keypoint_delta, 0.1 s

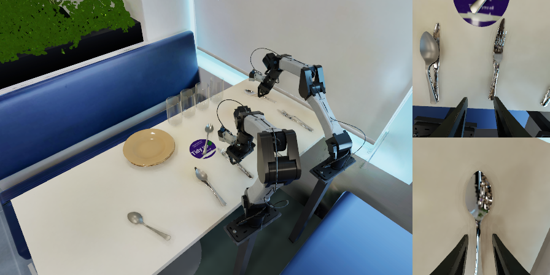R 316 878 1235, -29 94 16, 48 0 88, 42. L 125 807 685, -12 98 14, 71 -2 71, 45. Camera 901, 0 71 71, 100 0 0

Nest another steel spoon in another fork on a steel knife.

R500500500502500504498500496 L471506470490501502484495495
